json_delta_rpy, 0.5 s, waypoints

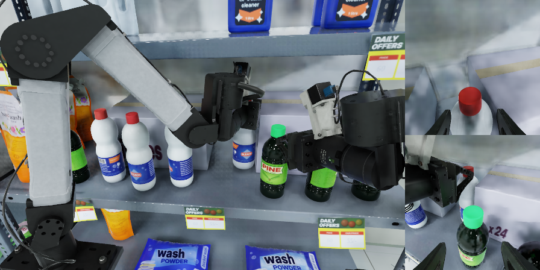R 202 -132 184, 89 41 -23, 42 -91 3, 65. L 344 -34 210, 96 -27 -8, -27 -96 -3, 54. Camera -250 -13 410, 89 15 -43, 14 -99 -4

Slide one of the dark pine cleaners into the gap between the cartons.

{"right": {"position": {"x": 0.1, "y": -2.5, "z": 3.8}, "rotation": {"roll": 1.3, "pitch": -0.4, "yaw": -1.3}, "grip": 0.69}, "left": {"position": {"x": -13.6, "y": 5.6, "z": 10.9}, "rotation": {"roll": -0.8, "pitch": -0.5, "yaw": 0.3}, "grip": 0.58}}
